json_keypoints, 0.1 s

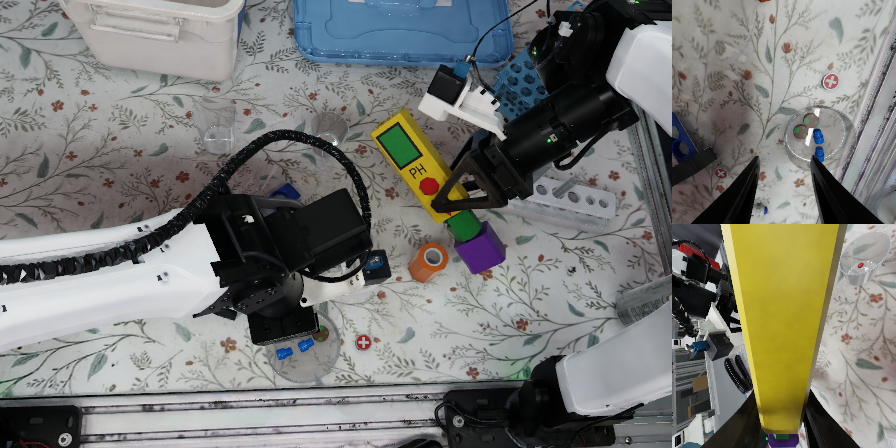R 237 -191 137, -25 66 -71, 71 -37 -60, 35. L 136 -23 54, 3 -22 -98, -98 -18 1, 51. Camera -1 3 694, 34 -12 -93, -4 -99 11
{"right": {"points": [267.0, -270.1, 222.3, 217.1, -181.0, 153.6, 256.1, -201.5, 120.7]}, "left": {"points": [132.6, 3.0, 171.3, 101.3, -29.3, 54.5, 170.8, -16.4, 53.7]}}

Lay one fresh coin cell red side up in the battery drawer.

{"right": {"points": [267.0, -270.1, 222.3, 229.3, -187.5, 143.2, 243.5, -195.0, 131.2]}, "left": {"points": [131.8, -1.3, 173.9, 102.2, -36.0, 57.6, 170.6, -23.9, 57.3]}}
